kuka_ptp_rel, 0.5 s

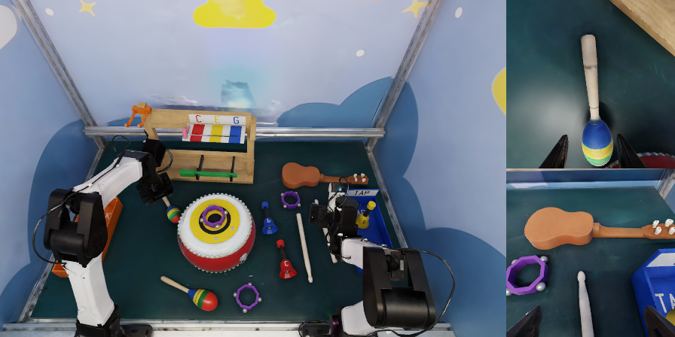R joints -2 84 26 26 0 -1, 378 -320 82, 84 -3 -53, -3 -100 1, 95. L joints -9 114 89 -54 -1 -40, 413 240 79, 18 0 -98, 49 -87 9, 46. Camera -130 -60 893, 64 -1 -77, 0 -100 1

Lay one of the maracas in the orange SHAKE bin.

L: PTP_REL {A1 -1.87, A2 3.28, A3 3.58, A4 -1.62, A5 -1.50, A6 -3.64}
L: GRIP(46.3)
